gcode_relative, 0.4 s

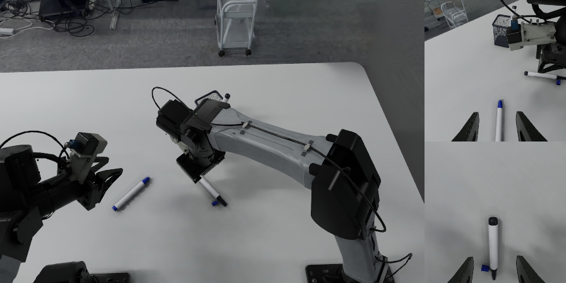R 268 37 70, 6 6 -100, 65 -76 -1, 49. L 234 229 173, 64 -53 -56, -64 -77 -1, 42. Camera -2 16 698, 49 -2 -87, -4 -100 0

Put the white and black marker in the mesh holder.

T1 G91 G1 X-4.7 Y0.2 Z-34.3 A-0.8 B0.8 C-0.1 S41.5
T2 G91 G1 X-0.3 Y0.0 Z-0.3 A0.0 B0.0 C0.0 S41.6
